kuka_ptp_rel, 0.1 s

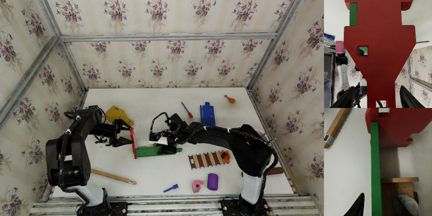R joints 43 110 69 -20 -29 -39, 262 65 65, -1 65 -76, 100 3 1, 41. L joints 8 94 66 -67 59 -84, 285 196 159, 6 -86 -51, 100 7 0, 67. Camera -149 59 875, 64 -2 -77, -2 -100 0

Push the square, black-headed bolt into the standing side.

R: PTP_REL {A1 -0.24, A2 -0.30, A3 -0.03, A4 -0.38, A5 -0.26, A6 -0.23}
R: GRIP(40.0)
L: PTP_REL {A1 0.24, A2 0.04, A3 0.26, A4 -0.60, A5 -0.03, A6 0.40}
L: GRIP(67.6)
